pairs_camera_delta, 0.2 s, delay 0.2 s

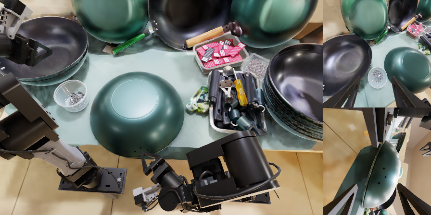R -40 175 681, -62 -47 62, -34 -55 -76, 89. L -353 -173 594, 37 -22 91, 88 40 -26, 69. Camera 711, -1 -50 -86

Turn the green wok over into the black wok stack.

R: position x=-3 y=-7 z=-5 rotation rx=+0.2 ry=-1.8 rz=+1.8 grip=+1 | L: position x=-1 y=+1 z=+2 rotation rx=-0.3 ry=-0.1 rz=+0.1 grip=+1
